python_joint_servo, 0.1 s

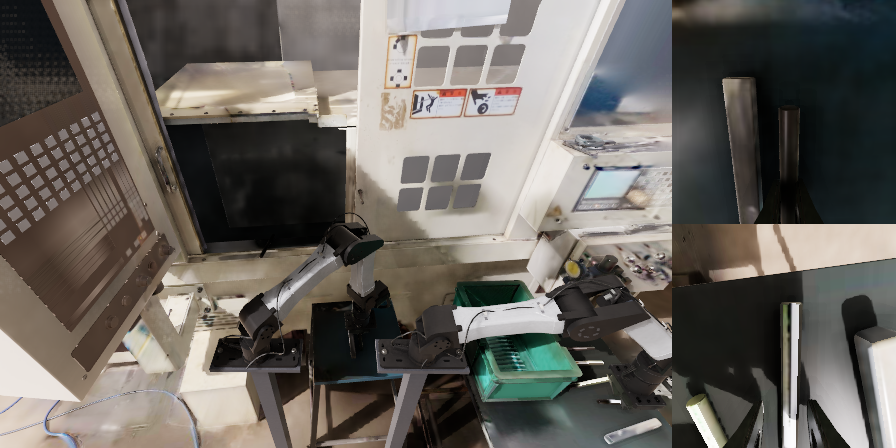R joints -94 163 124 -43 0 -1, -34 -732 16, -1 -15 -99, -100 4 0, 32. L joints -50 160 73 4 -7 -55, 248 -71 -112, 16 0 -99, 8 -100 1, 12. Camera -410 1 890, 78 1 -62, 1 -100 0
right.servo_j([-1.634, 2.837, 2.167, -0.747, -0.003, -0.021])
right.gripper.move(0.032)
left.servo_j([-0.881, 2.797, 1.268, 0.064, -0.125, -0.958])
left.gripper.move(0.012)

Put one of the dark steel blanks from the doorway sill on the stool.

right.servo_j([-1.636, 2.841, 2.170, -0.734, -0.002, -0.024])
left.servo_j([-0.881, 2.823, 1.285, 0.062, -0.127, -0.960])
left.gripper.move(0.000)
